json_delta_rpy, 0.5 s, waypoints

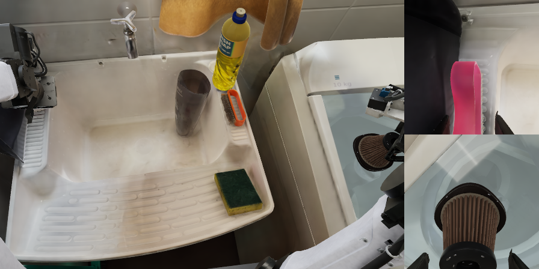R 241 -498 387, 10 0 -99, 77 -63 8, 71. L 465 269 280, 47 23 -85, 14 -97 -18, 39. Camera 36 -20 870, 45 -14 -88, -11 -99 10

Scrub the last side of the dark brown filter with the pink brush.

{"right": {"position": {"x": -17.3, "y": -0.9, "z": 55.7}, "rotation": {"roll": 0.5, "pitch": -0.2, "yaw": 0.4}, "grip": 0.78}, "left": {"position": {"x": -33.2, "y": -20.2, "z": 54.3}, "rotation": {"roll": 0.0, "pitch": -0.4, "yaw": 0.0}}}
